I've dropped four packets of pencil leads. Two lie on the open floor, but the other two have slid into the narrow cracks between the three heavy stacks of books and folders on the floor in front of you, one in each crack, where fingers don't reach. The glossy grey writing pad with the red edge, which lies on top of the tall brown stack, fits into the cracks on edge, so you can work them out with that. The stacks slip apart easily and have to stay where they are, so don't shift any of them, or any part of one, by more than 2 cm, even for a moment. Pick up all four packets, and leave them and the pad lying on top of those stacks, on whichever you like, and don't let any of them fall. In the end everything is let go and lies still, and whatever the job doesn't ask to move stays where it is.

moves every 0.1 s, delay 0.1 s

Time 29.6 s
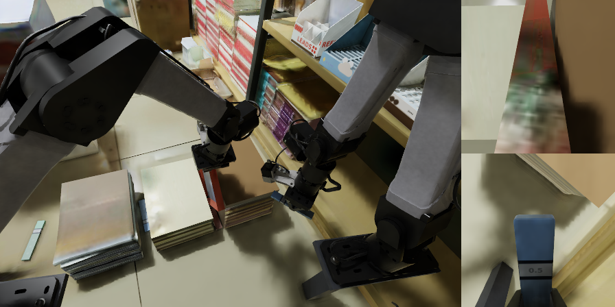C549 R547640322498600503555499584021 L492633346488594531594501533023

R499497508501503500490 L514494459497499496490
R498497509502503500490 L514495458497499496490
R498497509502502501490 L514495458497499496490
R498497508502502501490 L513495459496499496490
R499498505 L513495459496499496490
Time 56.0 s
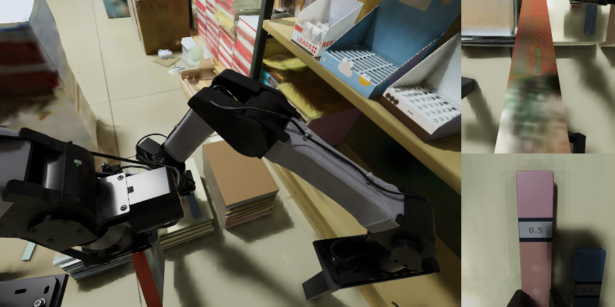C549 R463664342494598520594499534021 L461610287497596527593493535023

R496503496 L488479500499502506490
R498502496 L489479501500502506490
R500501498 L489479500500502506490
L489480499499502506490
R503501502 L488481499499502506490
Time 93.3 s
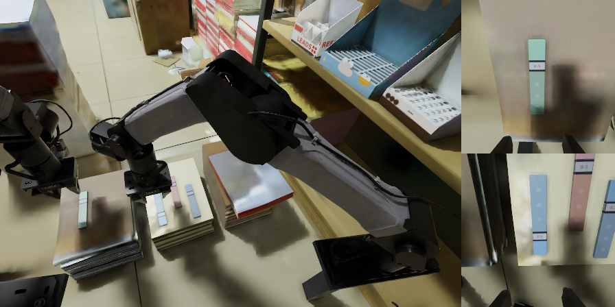C549 R452641327499600504594499535043 L400639326500600504594498534043

R501504499
R501503499
R501504499
R501503499
R501503499
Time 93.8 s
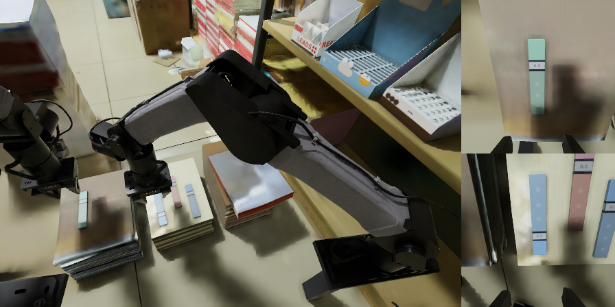C549 R453641327500600504594499535043 L400639326500600504594498533043

R501503499
R501503499
R501503499
R500503499
R500503500
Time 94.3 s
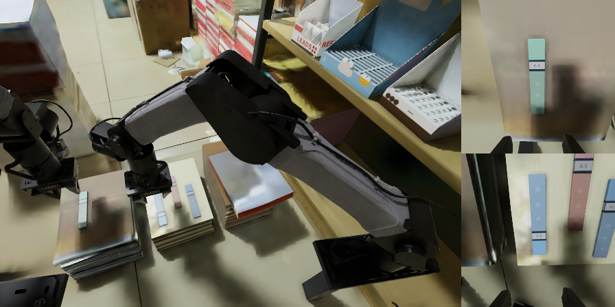C549 R453642327500600504594499535043 L400639326500600504594498533043

R500503500
R500503500
R500502500
R500502500
R500502500
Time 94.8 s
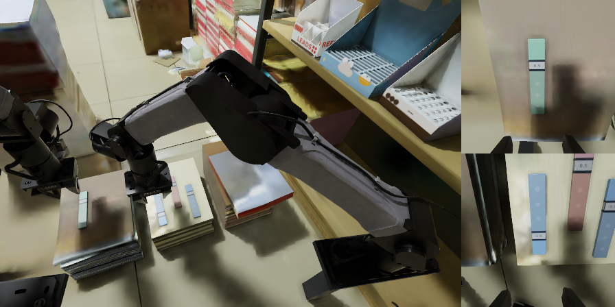C549 R453642327500600504594499535043 L400639326500600504594498533043

R500502500
R500502500
R500502500
R500502500
R500502500
R500502500
done
